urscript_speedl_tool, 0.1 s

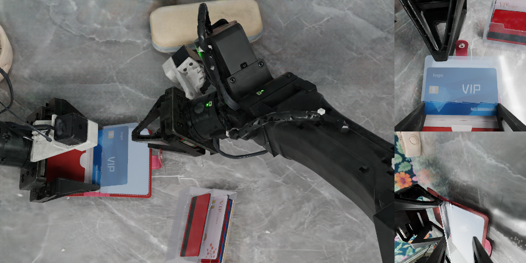R -69 706 251, -80 60 -6, 60 80 -3, 33. L -151 714 224, 81 59 4, 2 3 -100, 85. Camera 752, 0 94 35, 100 0 0

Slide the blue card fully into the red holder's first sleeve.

speedl(in_tool([-0.007, 0.002, 0.002, 0.03, -0.01, 0.00]), a=5) # right
rq_move(170) # right
speedl(in_tool([0.006, -0.004, -0.006, 0.00, 0.00, 0.00]), a=5) # left
rq_move(42) # left
